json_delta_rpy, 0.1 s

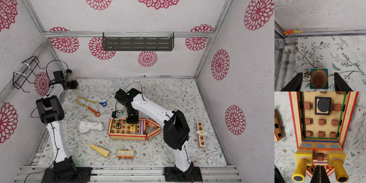R 255 -29 139, 0 0 -100, 100 0 0, 3. L 637 465 59, 72 -3 -69, -5 -100 -1, 55. Camera -130 -65 890, 63 1 -77, 0 -100 -1

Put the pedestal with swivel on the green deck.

{"right": {"grip": 0.03}, "left": {"position": {"x": 0.0, "y": -0.2, "z": 0.5}}}
